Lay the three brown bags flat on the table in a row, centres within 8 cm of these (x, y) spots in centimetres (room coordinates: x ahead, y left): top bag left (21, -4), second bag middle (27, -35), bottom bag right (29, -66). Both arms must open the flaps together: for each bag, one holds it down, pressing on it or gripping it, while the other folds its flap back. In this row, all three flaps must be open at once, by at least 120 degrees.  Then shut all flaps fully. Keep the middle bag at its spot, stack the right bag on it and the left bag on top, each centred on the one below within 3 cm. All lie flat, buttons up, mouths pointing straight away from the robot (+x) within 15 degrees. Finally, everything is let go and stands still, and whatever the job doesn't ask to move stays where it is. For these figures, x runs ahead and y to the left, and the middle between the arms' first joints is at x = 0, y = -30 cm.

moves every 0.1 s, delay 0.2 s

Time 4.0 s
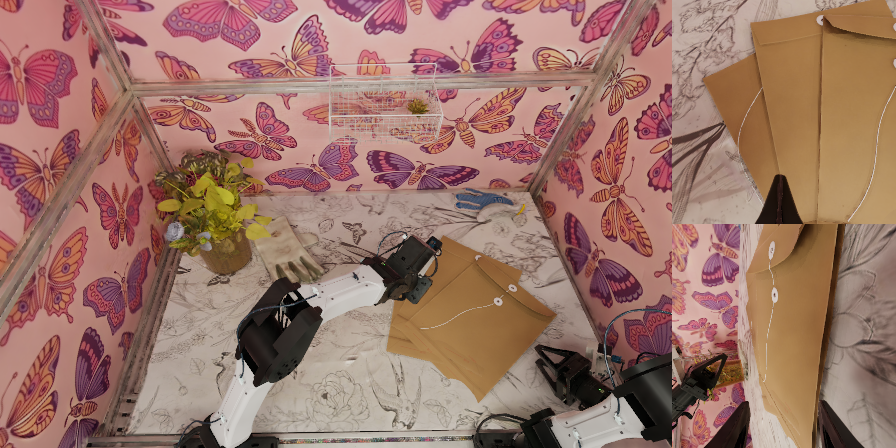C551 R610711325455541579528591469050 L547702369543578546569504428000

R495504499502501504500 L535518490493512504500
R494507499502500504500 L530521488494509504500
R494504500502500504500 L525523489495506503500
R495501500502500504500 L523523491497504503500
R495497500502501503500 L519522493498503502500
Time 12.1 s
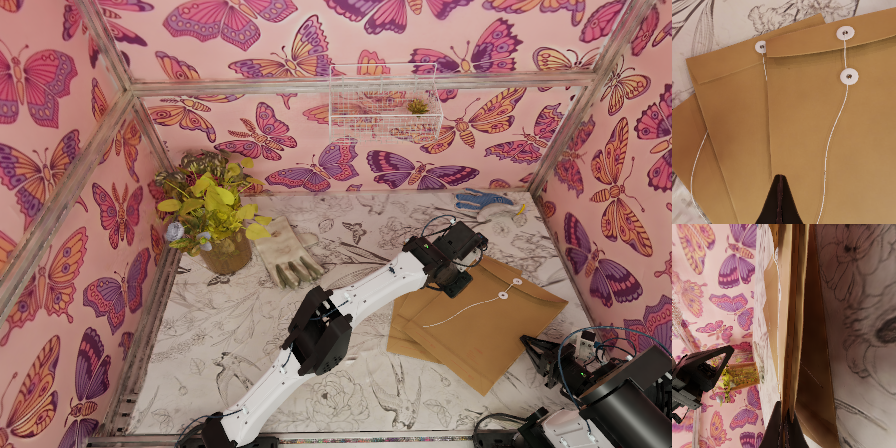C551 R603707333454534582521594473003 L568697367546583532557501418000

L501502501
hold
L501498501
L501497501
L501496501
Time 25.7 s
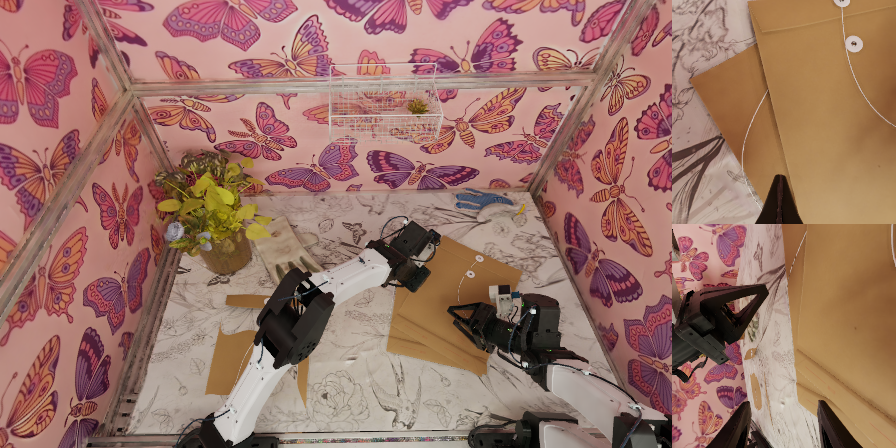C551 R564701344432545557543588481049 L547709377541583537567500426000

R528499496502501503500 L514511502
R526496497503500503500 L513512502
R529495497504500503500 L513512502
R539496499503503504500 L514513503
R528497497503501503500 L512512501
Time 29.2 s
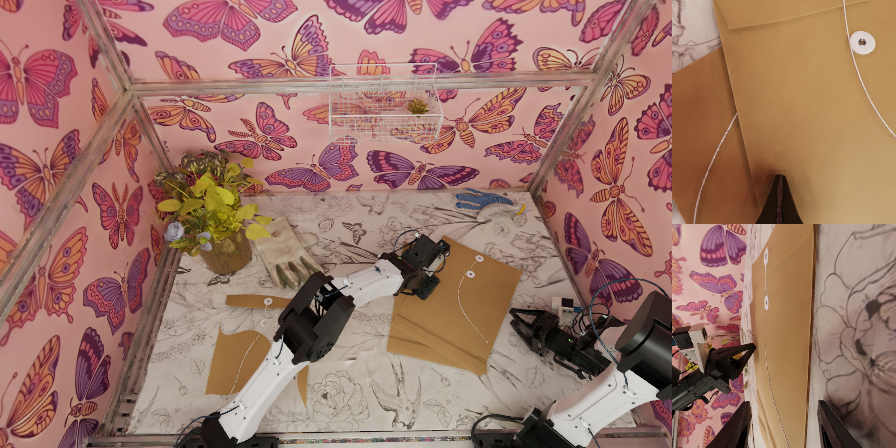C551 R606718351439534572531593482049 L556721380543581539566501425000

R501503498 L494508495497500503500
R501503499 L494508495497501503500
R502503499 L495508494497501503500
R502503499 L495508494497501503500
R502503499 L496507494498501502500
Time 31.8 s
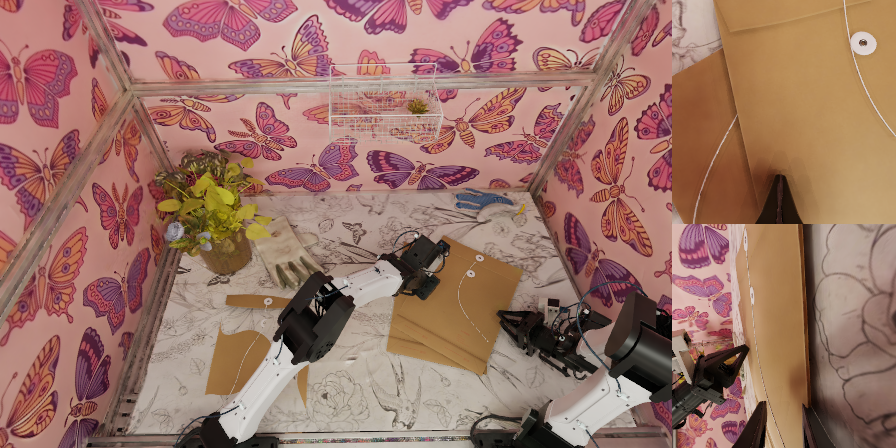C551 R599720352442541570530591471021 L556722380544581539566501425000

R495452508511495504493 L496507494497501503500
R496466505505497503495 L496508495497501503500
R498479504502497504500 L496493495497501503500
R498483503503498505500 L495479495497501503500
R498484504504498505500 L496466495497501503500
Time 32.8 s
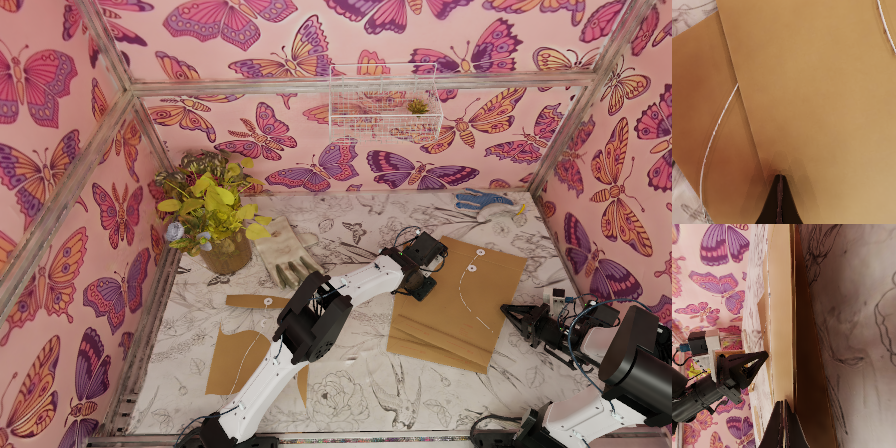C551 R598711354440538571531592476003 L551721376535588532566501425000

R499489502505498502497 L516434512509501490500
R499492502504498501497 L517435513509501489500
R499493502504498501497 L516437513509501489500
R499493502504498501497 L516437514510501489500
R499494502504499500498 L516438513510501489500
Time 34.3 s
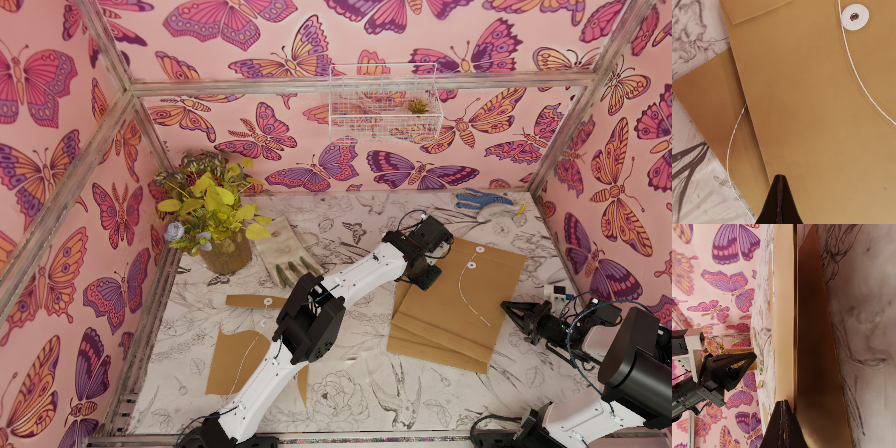C551 R598707354438534571528594480003 L552707377536588532566500425000

L504493504502500498500
L500503501
L500505500
L500506500
L499505500
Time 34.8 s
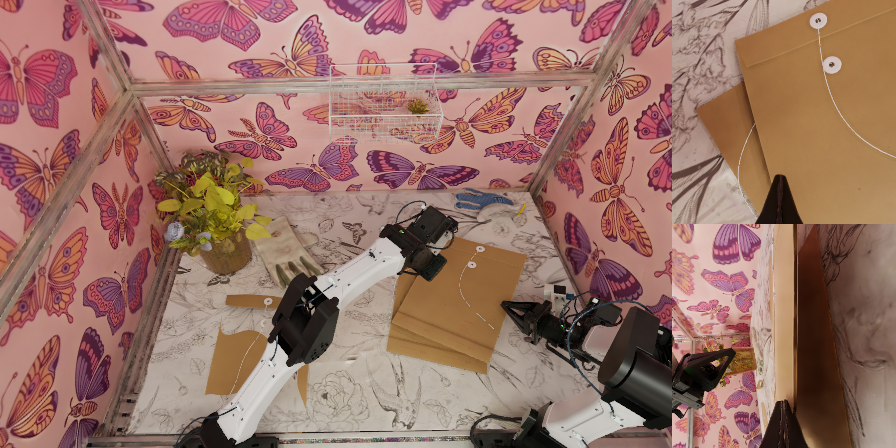C551 R598707354438534571528594480003 L555698379542583537566501425000

L499506500
L499508499
L499507499
L498508499
L498508499
R487494495500498500498 L498508499
R474488491500495500498 L499508499
R462483487500493500498 L499508499
R469488488498495501498 L499507499
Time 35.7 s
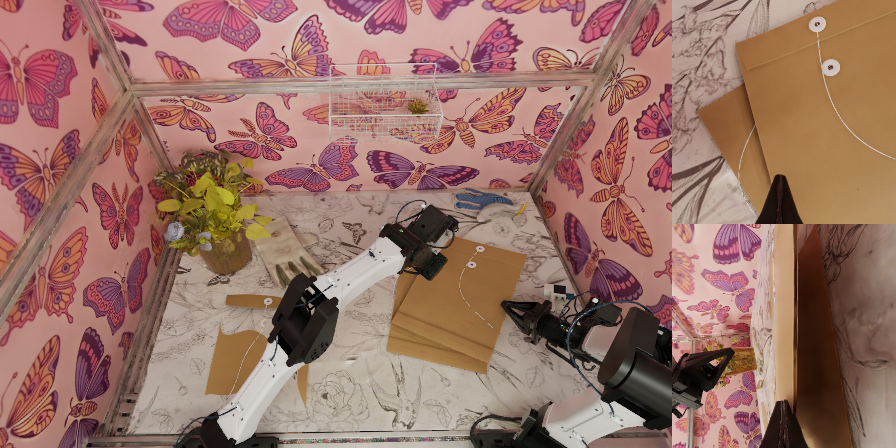C551 R597706354437533570529594481003 L555697379542583537566501425000

R468497487496494502498 L499505500
R465505485494493503498 L499503500
R456507482494490502498 L500502500
R468504486496494501498
R471502489497494499498
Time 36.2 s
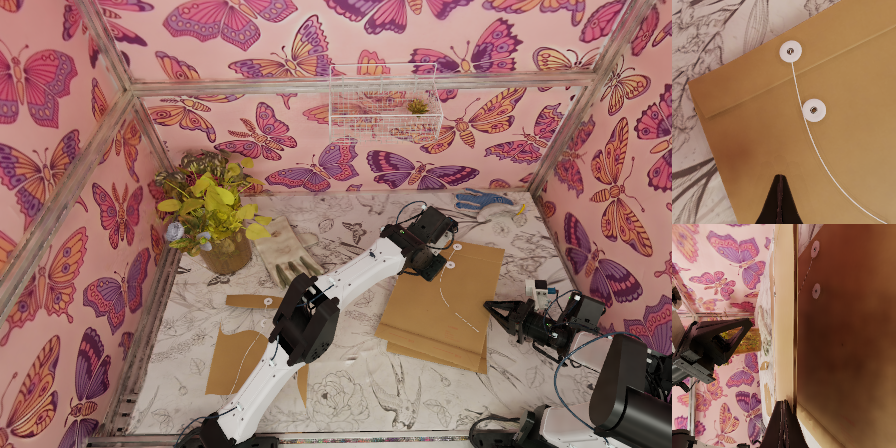C551 R582701350429532562530594487003 L555699379541583537566501425000

R468503489498494499498
R460504486498491499498
R471505489498495499498
R473503492498495499498
R470503493499494498498
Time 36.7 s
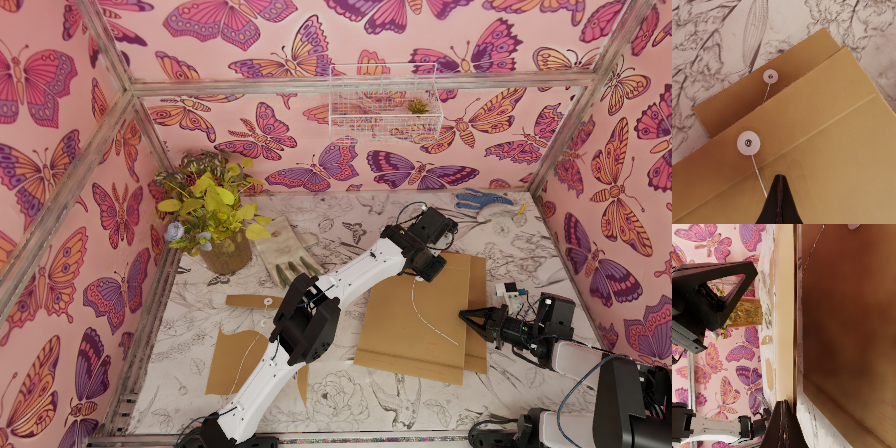C551 R567701344419532550531594490003 L555700379541584536566501425000

R463503489499492498498
R464505488499490499498
R469506491500490499498
R478506496500493499498
R483508498500494498498
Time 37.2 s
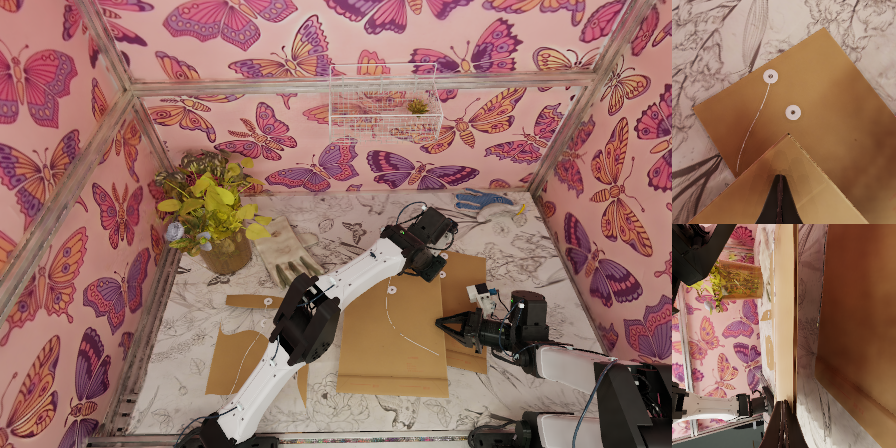C551 R553702339412532536533594495003 L555700379541584536566501425000

R486507501502496498498
R487507502502496499498
R490506502503497499498
R493506503503500499498
R495505504503501499498
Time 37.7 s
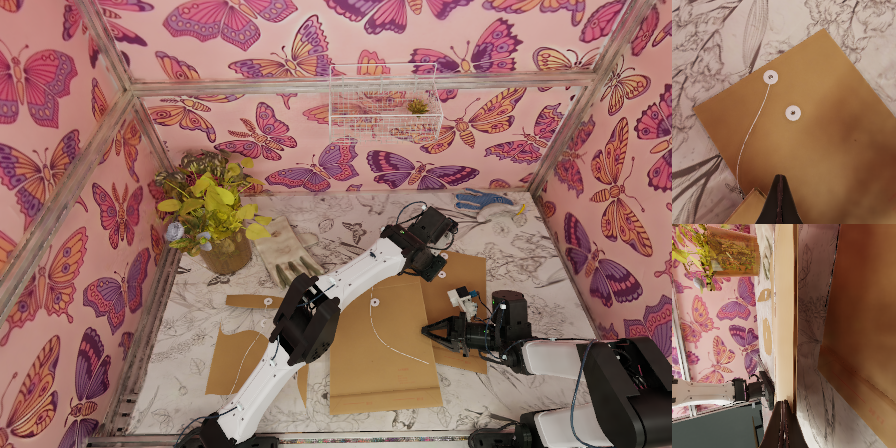C551 R546705336409533525533594496003 L555699379541584536566501425000

R496507504502501499498
R497510502
R498511501
R498510500501502498498
R499507499501503498498
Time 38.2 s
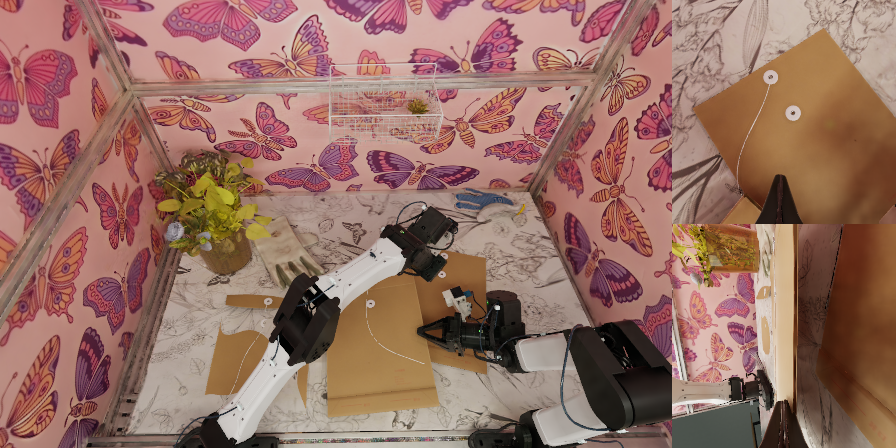C551 R544707337408532524533594498003 L555699379541584536566501425000

R500506499500503498498
R500505499
R500505499
R500505499
R501505498
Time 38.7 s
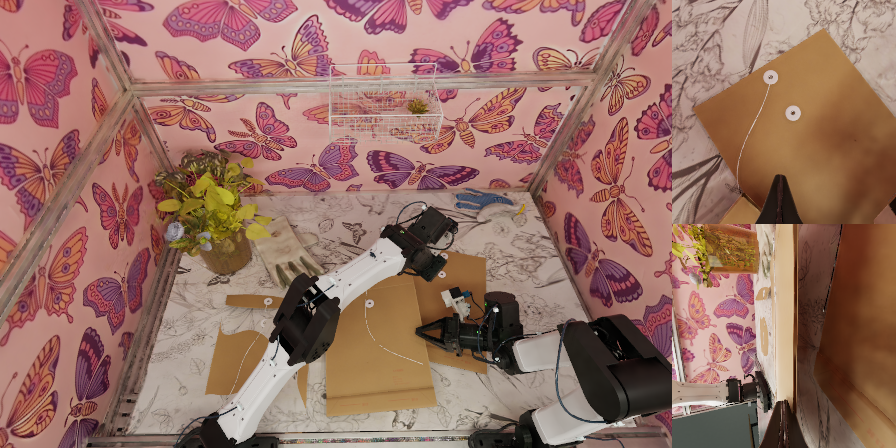C551 R543708337409532525533594500003 L555699379541584536566501425000

R501505499
R501503499
hold
hold
hold
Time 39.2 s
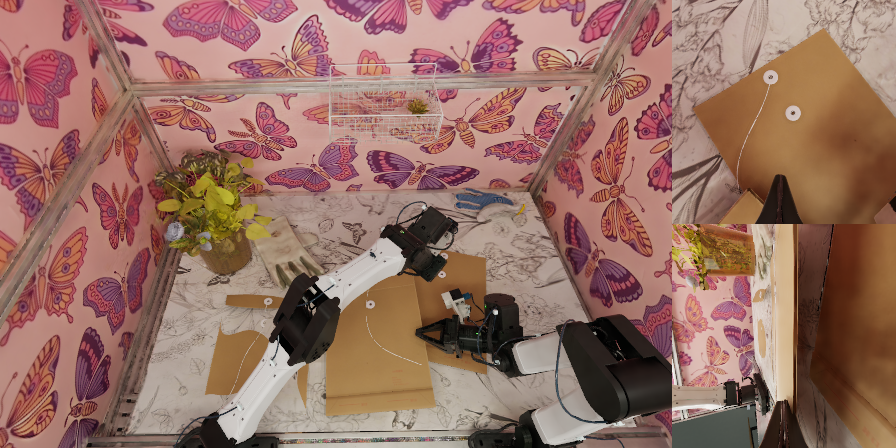C551 R543709337410534526535594498003 L555699379541584536566501425000

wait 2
R499507500500499499498 L488506508500499500500
R498513500500499497498 L477511516499497501500
R498516500501499497498 L473514518498497501500
R498514500501500492524 L471513521499496501500
R497514499499501487524 L476512520499496500500
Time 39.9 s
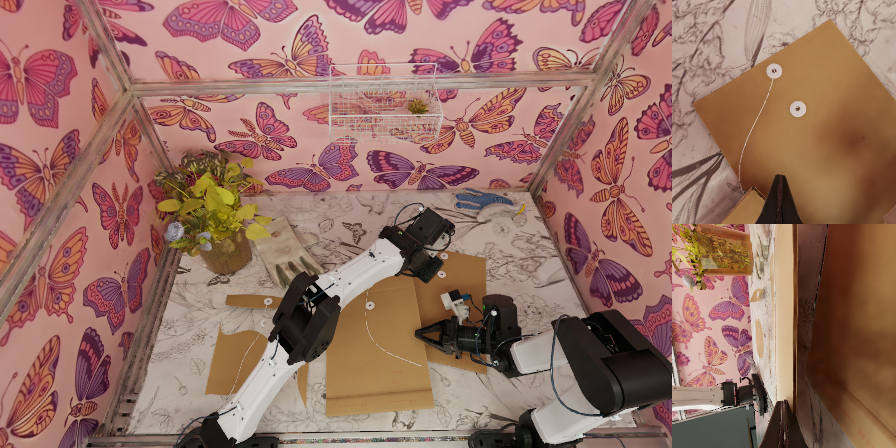C551 R543711337410534526535594499003 L552703380539585536566501425000

R499514499499501488536 L483515513499496500500
R503510503500501492520 L488517510498496500500
R513509505500501492511 L492522506498496501500
R519508505500501491500 L493526504497495502500
R524504505500501484500 L492531504497496502500
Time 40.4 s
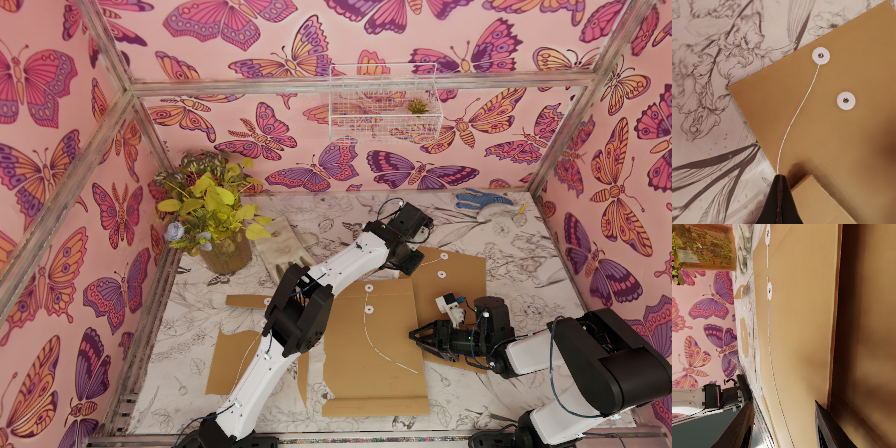C551 R542715336413543525544590499045 L543707387535586537571501430000

R525498503501500479500 L492532503497497502500
R527486504502504482500 L492529503498497501500
R531481503501509488500 L494525503
R534481501499512493500 L496523502
R536483504500514496500 L498518502
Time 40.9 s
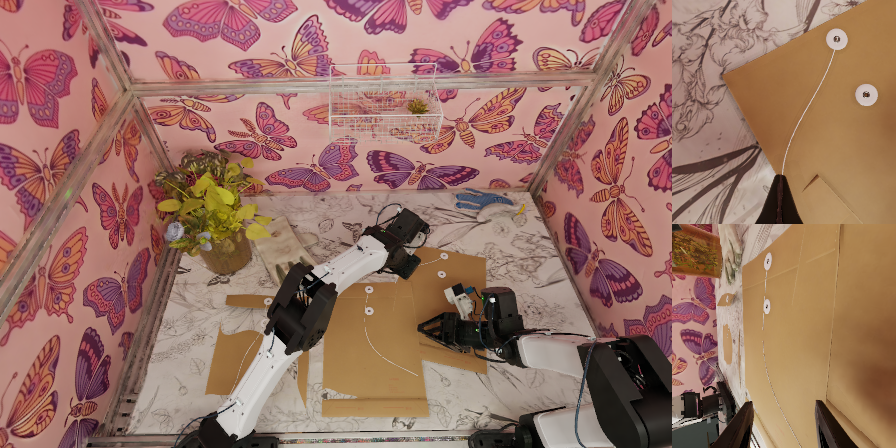C551 R549711340421553531557582503045 L542715388533588535572501431000

R539484508501514497500 L497515501
R539485511502514498500 L497512500
R541489512503513499500 L496511500
R541491513505512499500 L496511500
R540492514506511500500 L496511499
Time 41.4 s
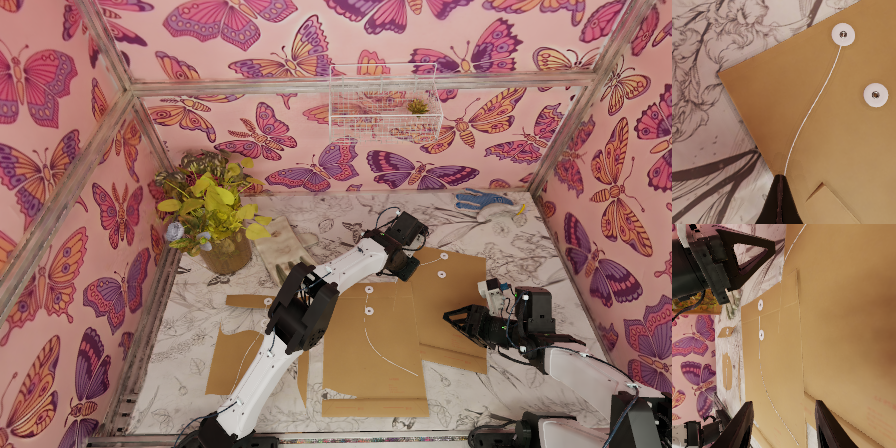C551 R564704343432555549560580494045 L542717389533587536572501431000

R538493514508510501500 L496510499
R538494515509510501500 L497507500
R538494516509510501500 L498503501
R537499517511512501500
R535504516512514500500
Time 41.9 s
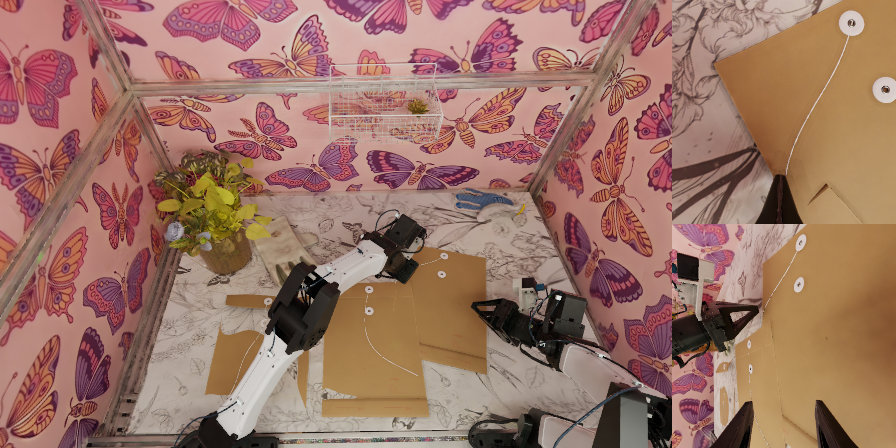C551 R581704349444551565558580487045 L541720388533588535573500432000

R524503512510510500500
R520503513512513500500
R520502516513515499500
R518504512511514500500
R518501514510512499500
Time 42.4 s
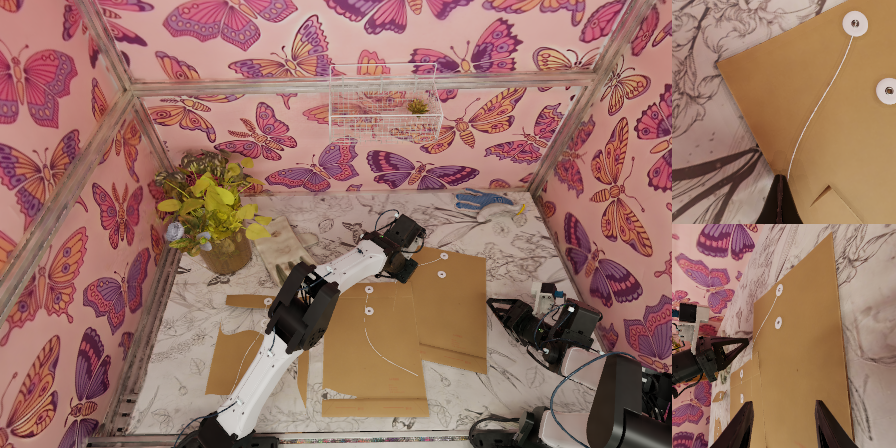C551 R591708353454544577555582485045 L541720388532588535573500432000

R517496516510509497500
R514498513508507497500
R512498509506506497500
R510500507505504498500
R508502505504503498500
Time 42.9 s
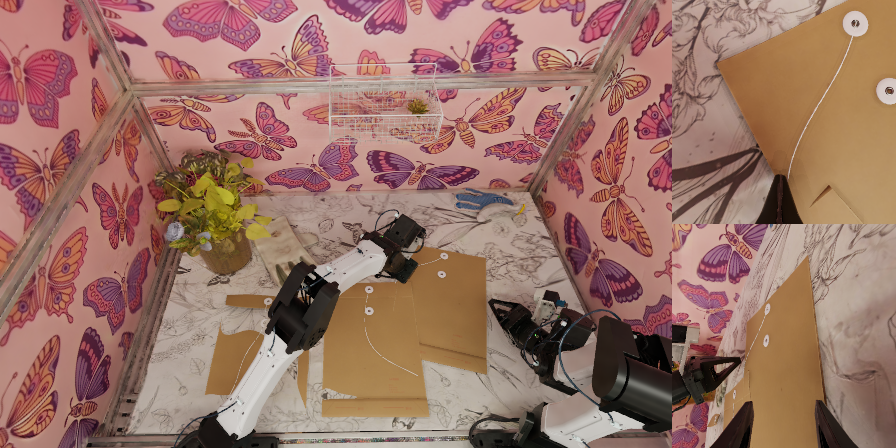C551 R594713356463539584552584484045 L541720388532588535573500432000

R507505504502503499500
R506505504502502499500
R506504504502502499500
R506502503
R506499502502502499500
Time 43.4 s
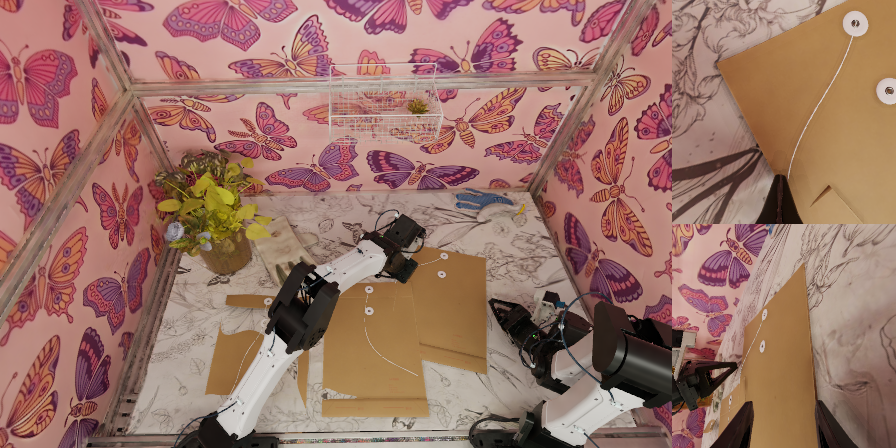C551 R595715357464537585552584485045 L541720388532588535573500432000

R506498502502502499500
R505499501
R504501501
R503501500
R503501500
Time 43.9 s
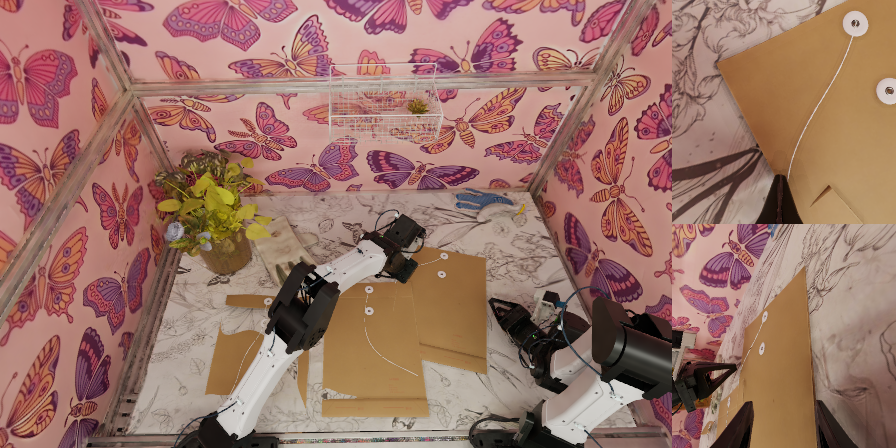C551 R596715358464536586553584487045 L541720388532588535573500432000

R503501500
R502501500
hold
hold
hold
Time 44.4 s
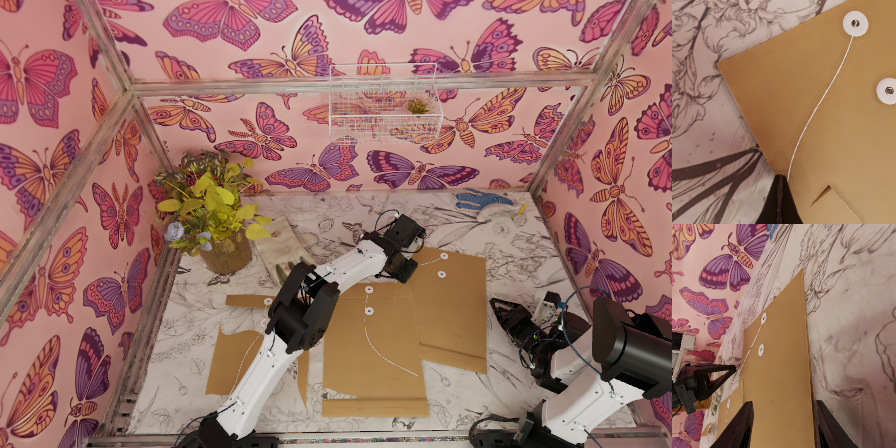C551 R596715358465536587553584486045 L541720388532588535573500432000

hold
R499505498 L500503502
R497508497500501500500 L500505504
R497508496 L500506505
R498502499 L500508505
R500495502503501498500 L501508505
R499496502 L502507505
R498498501 L502507505
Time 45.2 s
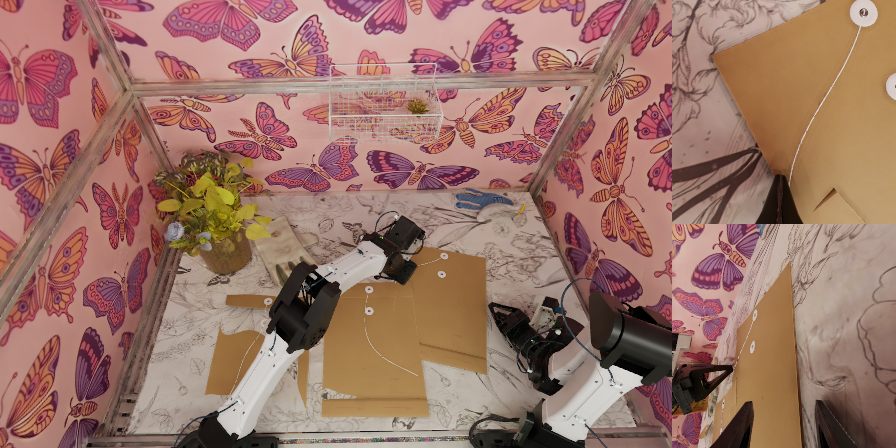C551 R596718356467537587552584484045 L540722388531588534574500432000

R497498501 L502509505
R497499501 L502509504
R498499500 L501509503
L501509503
L501509503
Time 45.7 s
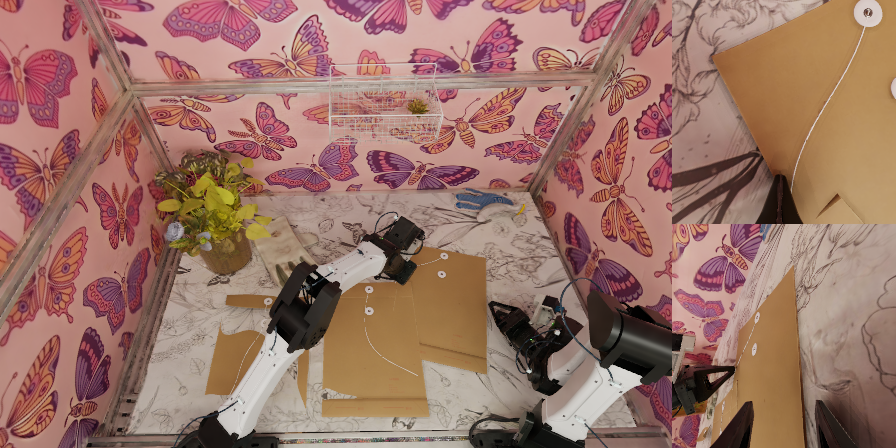C551 R596718357468537587553584485045 L540723389532588535574500432000

L501509503
L501509503
L501509502
L500509501
L500508500
L500508499
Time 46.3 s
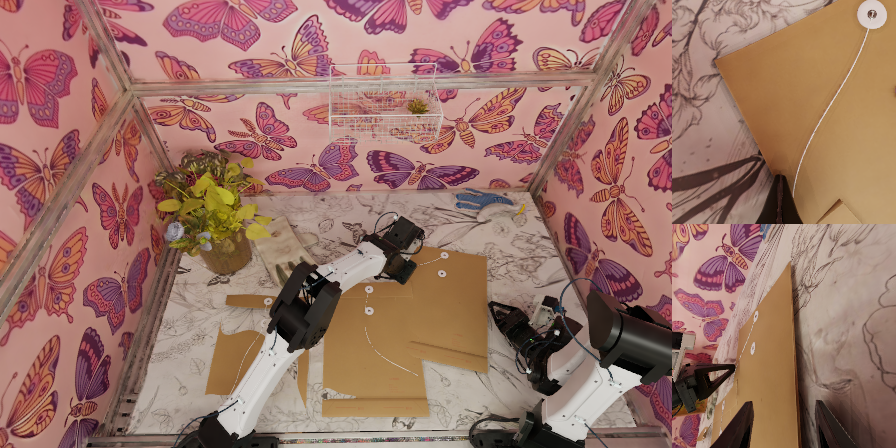C551 R596718357468537587553584484045 L541723390532587536574501433000

L499507499
L499506498
L499506498
L499506498
L499506498
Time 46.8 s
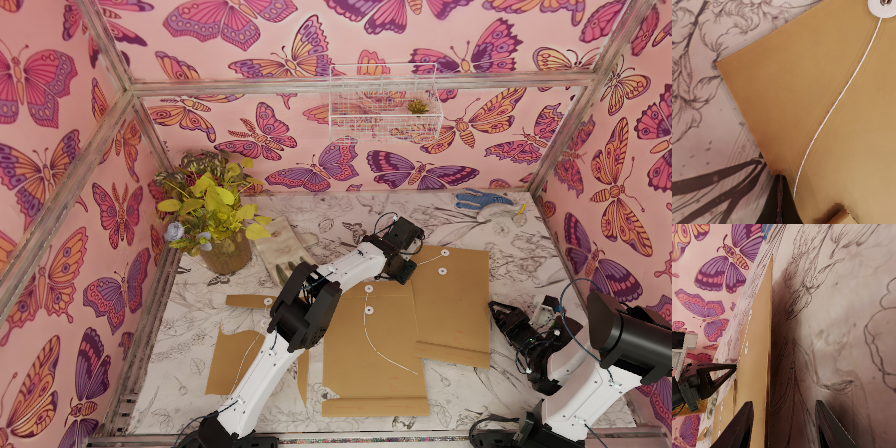C551 R596717357468536587553583485045 L541723390533587537574501433000

L499506498
L499506498
L499506498
L499506498
L499506498
R491501502 L499506498
R483501504 L499506498
R480499505 L499506498
R486498507 L499506498
R495499506501504500486 L499506498
R500500505501504500486 L499506498
R506501503500503499461 L499506498
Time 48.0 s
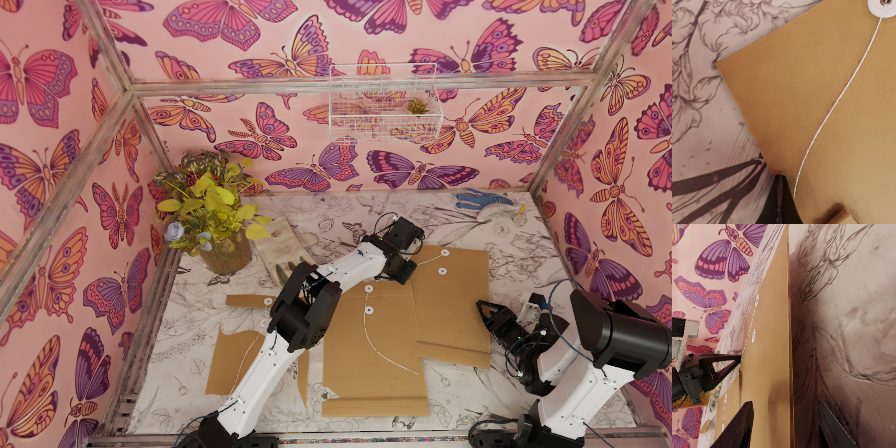C551 R588717358464537586553583486042 L541723390533587537574501432000

R509501501500502497468 L499506498
R507500501500501497488 L499491497
R507504500500501495490 L499476496
R506506500499500494491 L499462496
R506507500499501494491 L499460496
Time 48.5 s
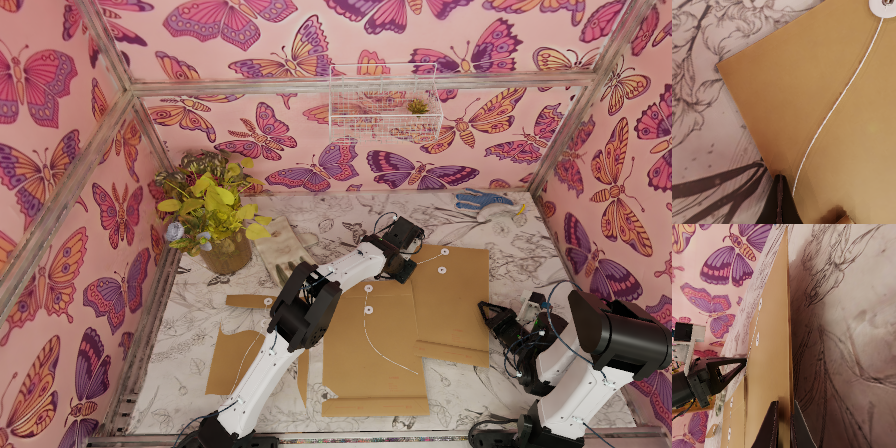C551 R588716358465535587551585486010 L541723391533587537574501433000

R506507500499500494491 L500448497
R506508500499501494491 L499441496
R506508500499500494491 L499433496
R506508499499501494491 L499441496
R505505499500501497491 L486462485500499500500
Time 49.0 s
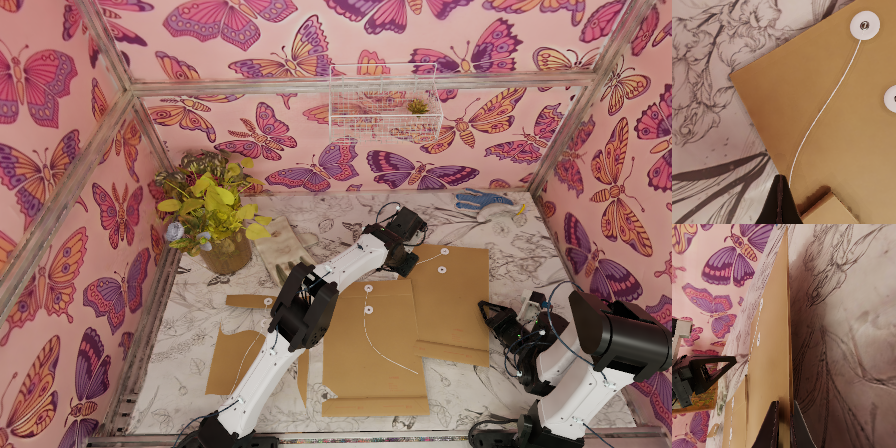C551 R588715358465535587550585486009 L541714391531588536574501433000

R505501499501501500491 L471487473
R505499499501501502491 L465491468498498501500
R504496499502501505491 L471469478505497495500
R503493499502501508491 L479451489512497489500
R501490500503501509492 L483448492513497489500
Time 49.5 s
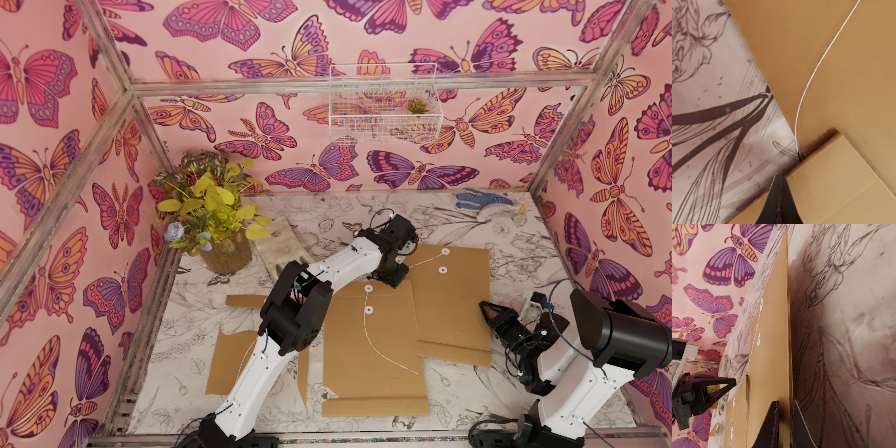C551 R589716358464534587549586486009 L531719381523593527574501433000

R500490500503501508492 L482455490512496490500
R499491500502501506492 L481463489511496491500
R500493500502501504493 L479469487509496492500
R500493500502501504493 L477469487509496492500
R500493500502501504493 L477468489510496492500
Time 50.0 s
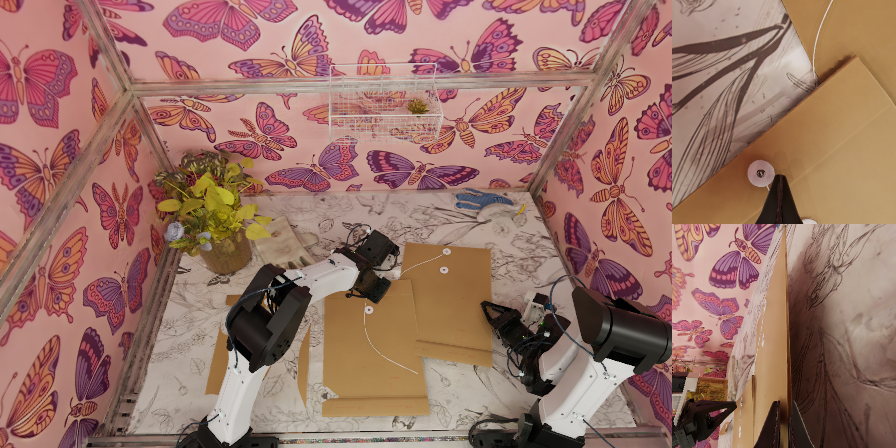C551 R589715358462532587545589487007 L519719371526592531576501435000

R500494500502501503493 L478468489510496492500
R500495500 L479470488509496492500
R500497501 L479472489509496493500
R500498501 L480474489509496493500
L489472496508497494500
